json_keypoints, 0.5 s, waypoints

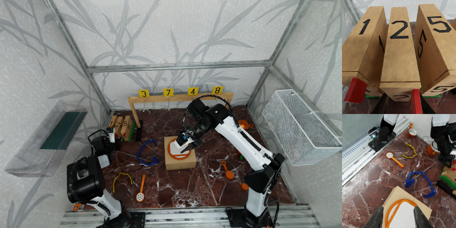R 247 22 288, -26 67 -69, 79 56 24, 39. L 435 425 69, 87 -3 -49, -4 -100 -2, 38. Camera -54 50 869, 65 1 -76, -2 -100 -3
{"right": {"points": [277.9, -58.7, 371.2, 223.3, 5.8, 281.1, 269.9, 38.5, 295.4]}, "left": {"points": [330.6, 427.7, 128.1, 433.9, 395.9, 68.6, 436.2, 453.5, 69.7]}}

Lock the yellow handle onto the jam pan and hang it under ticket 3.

{"right": {"points": [277.8, -58.7, 371.2, 223.2, 5.7, 281.1, 269.8, 38.5, 295.4]}, "left": {"points": [310.4, 430.1, 138.5, 413.2, 397.4, 78.6, 415.9, 454.5, 79.3]}}
